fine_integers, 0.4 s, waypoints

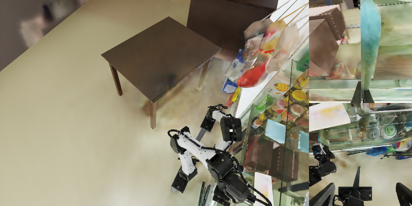R 191 -277 416, 46 -1 -89, -1 -100 1, 94. L 307 -31 70, 92 13 -37, 10 -99 -9, 2. Camera -51 -518 1315, -27 46 -85, 86 51 0
19113,-27660,41553,30442,-191,7371,9400,30652,-3124,7001,-24949,-479,-16854,216

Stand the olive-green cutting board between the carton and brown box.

19106,-27653,41559,30444,-191,7374,9400,31920,-3687,5436,-25095,117,-16225,0
